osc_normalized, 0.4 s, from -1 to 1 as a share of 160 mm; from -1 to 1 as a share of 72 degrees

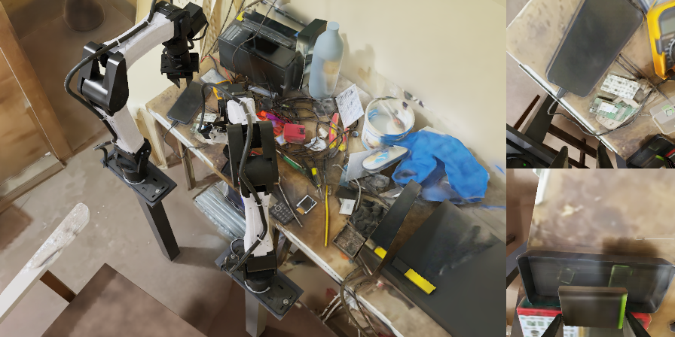R 227 31 35, 0 -3 -100, 95 32 -1, 42. L 249 272 152, 0 0 -100, 71 -70 0, 18. Camera -286 -451 1211, 38 32 -87, 66 -75 1

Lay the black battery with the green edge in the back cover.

[-0.004, -0.008, -0.007, -0.007, 0.002, 0.002, 0.17, 0.000, 0.000, 0.000, 0.000, 0.000, 0.000, 0.62]
